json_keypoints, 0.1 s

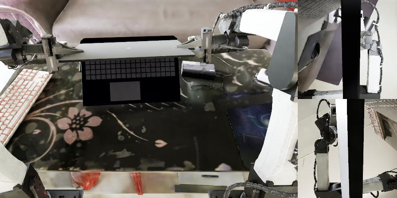R 404 -108 210, -1 99 -13, -40 -12 -91, 8. L 371 199 217, 25 -95 -16, 41 -4 91, 8. Camera -81 -12 562, 62 1 -78, 0 -100 -1
{"right": {"points": [405.0, -227.1, 224.9, 409.8, -106.4, 222.4, 398.4, -109.8, 196.8]}, "left": {"points": [340.3, 313.7, 236.6, 376.4, 198.7, 230.0, 365.2, 199.9, 204.8]}}

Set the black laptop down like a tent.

{"right": {"points": [419.4, -225.7, 255.1, 421.4, -105.3, 253.9, 417.8, -107.1, 234.3]}, "left": {"points": [348.9, 316.2, 258.7, 382.3, 200.5, 256.6, 378.7, 201.5, 237.0]}}
